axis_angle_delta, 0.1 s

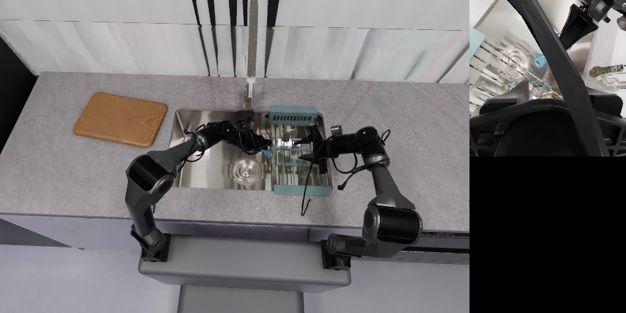R 287 -172 370, 31 70 -64, 65 33 68, 44. L 325 -45 319, 23 -60 -77, 33 79 -52, 25. Camera -193 18 1177, 48 3 -87, 4 -100 -1

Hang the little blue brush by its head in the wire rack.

right position: 0.6 -3.1 -1.1; rotation: -0.82 -0.51 0.26 13.5; gripper: 4.8
left position: 0.6 -2.4 0.5; rotation: 0.67 -0.68 0.29 5.3; gripper: 0.0
